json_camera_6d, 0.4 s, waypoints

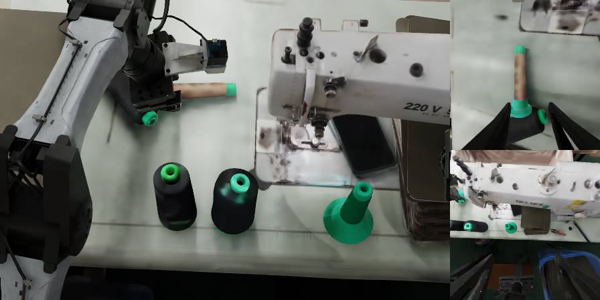R 270 12 598, 1 -3 100, 100 0 -1, 95. L -83 -96 937, 30 26 92, 12 95 -30, 60. Camera 849, 0 -48 -88
{"right": {"position": [0.270, 0.012, 0.598], "rotation": [-0.002, -0.999, -0.033, 1.000, -0.002, -0.011], "gripper": 0.095}, "left": {"position": [-0.083, -0.096, 0.937], "rotation": [0.948, -0.198, -0.249, 0.117, 0.945, -0.305], "gripper": 0.060}}

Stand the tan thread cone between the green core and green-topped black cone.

{"right": {"position": [0.270, 0.012, 0.597], "rotation": [-0.002, -0.999, -0.033, 1.000, -0.002, -0.011], "gripper": 0.095}, "left": {"position": [-0.083, -0.113, 0.931], "rotation": [0.949, -0.178, -0.260, 0.115, 0.964, -0.240], "gripper": 0.059}}
